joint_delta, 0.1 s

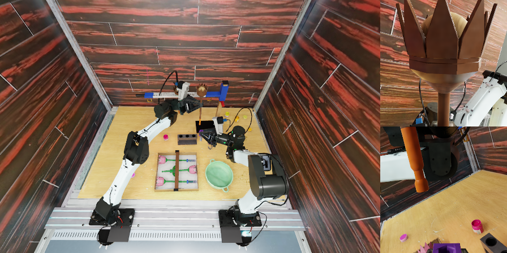R joints 4 93 40 55 -66 23, 360 -122 223, 33 94 0, 87 -31 -38, 20. L joints -30 151 139 82 68 -82, 400 -104 386, -35 -87 36, -87 44 22, 7. Camera -112 -47 859, 63 -2 -78, 0 -100 2

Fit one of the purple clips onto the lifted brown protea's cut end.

R506493495537488511480 L499495500474496499493
